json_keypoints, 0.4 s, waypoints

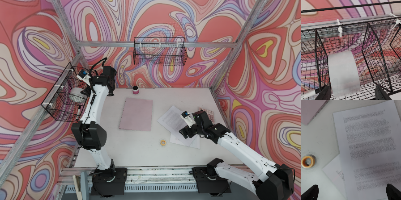R 240 -167 146, 48 33 -82, 56 -83 0, 88. L 391 437 360, 24 91 -34, 97 -25 0, 58. Camera -115 72 873, 63 -2 -78, -2 -100 1
{"right": {"points": [183.1, -205.9, 243.8, 209.6, -122.0, 145.9, 270.6, -211.1, 145.6]}, "left": {"points": [362.1, 327.8, 400.8, 428.4, 427.1, 360.0, 352.7, 446.8, 359.9]}}

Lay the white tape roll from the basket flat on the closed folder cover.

{"right": {"points": [183.2, -205.9, 243.7, 209.7, -121.9, 145.9, 270.8, -211.0, 145.6]}, "left": {"points": [377.4, 349.0, 374.8, 424.9, 459.0, 335.4, 347.4, 465.1, 335.5]}}
